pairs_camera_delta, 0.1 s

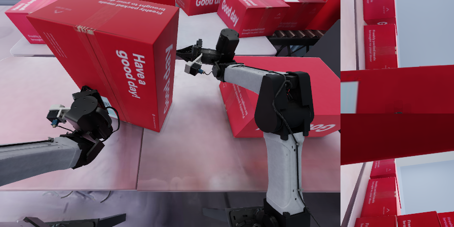R 26 -243 554, -99 -16 6, 6 -62 -78, 0. L -288 -84 472, -52 -71 46, 8 -58 -81, 0. Camera 555, 3 -54 -84

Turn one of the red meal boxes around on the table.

R: position x=+0 y=+0 z=+0 | L: position x=+21 y=-43 z=+24 rotation rx=-0.5 ry=+6.7 rz=+11.6
